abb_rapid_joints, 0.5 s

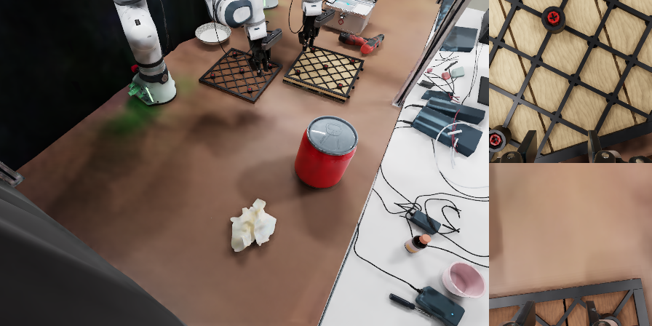R joints 55 2 -18 -149 -30 159 70, 390 -243 106, 26 -4 -96, -9 -100 2, 46. L joints -31 31 -18 -102 19 137 -43, 486 44 108, 12 -3 -99, -27 -96 -1, 46. Camera 852 -1149 859, -30 48 -83, 85 52 0
T_ROB_R: MoveAbsJ [54.6,1.8,-18.1,-148.8,-30.3,158.8,69.9], vmax, fine, tool0;
T_ROB_R: g_MoveTo 45.6;
T_ROB_L: MoveAbsJ [-31.3,31.4,-17.6,-102.3,18.9,137.2,-43.2], vmax, fine, tool0;
T_ROB_L: g_MoveTo 45.5;

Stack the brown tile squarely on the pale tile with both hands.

T_ROB_R: MoveAbsJ [51.5,-2.2,-19.6,-157.8,-63.1,161.9,106.5], vmax, fine, tool0;
T_ROB_R: g_MoveTo 46.0;
T_ROB_L: MoveAbsJ [-36.0,26.5,-24.6,-111.5,19.8,138.4,-39.1], vmax, fine, tool0;
T_ROB_L: g_MoveTo 45.9;
